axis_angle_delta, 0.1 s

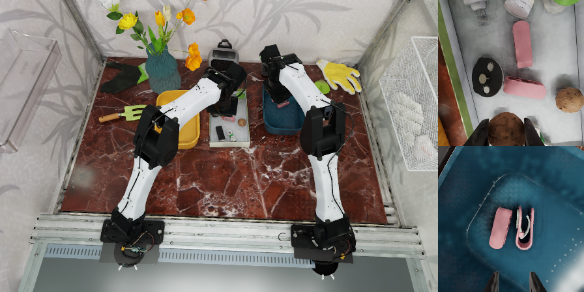R 508 -182 75, 29 -22 -93, -83 -54 -13, 28. L 426 26 75, 28 -4 -96, -10 -99 1, 30. Camera -130 27 891, 45 1 -89, 3 -100 1

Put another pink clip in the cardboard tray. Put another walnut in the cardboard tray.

right position: -0.2 -1.2 1.7; rotation: 0.24 -0.46 -0.86 2.3; gripper: 2.7
left position: 0.0 -0.1 -3.8; rotation: -0.53 0.64 -0.55 0.7; gripper: 0.0
